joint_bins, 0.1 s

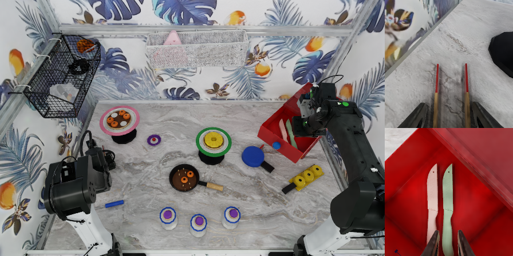R joints -4 95 96 -66 0 -3, 390 -337 218, 42 -4 -90, -4 -100 3, 24. L joints 17 107 34 39 -8 -6, 401 449 15, 75 37 -55, 45 -89 0, 60. Camera -116 58 874, 62 -1 -78, -1 -100 1

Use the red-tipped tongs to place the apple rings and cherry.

128 128 127 129 127 128 64 128 128 128 128 128 128 168
